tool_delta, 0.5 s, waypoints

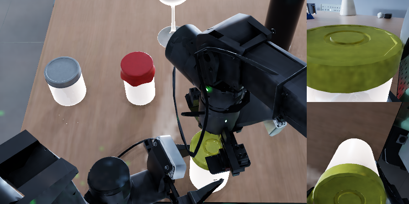R 68 592 334, 0 100 2, 21 2 -98, 75. L 60 654 331, 92 4 39, 39 1 -92, 70. Camera 705, -4 81 59, 100 5 0

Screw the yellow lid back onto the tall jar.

R498499501500499553459 L500500500500500500459
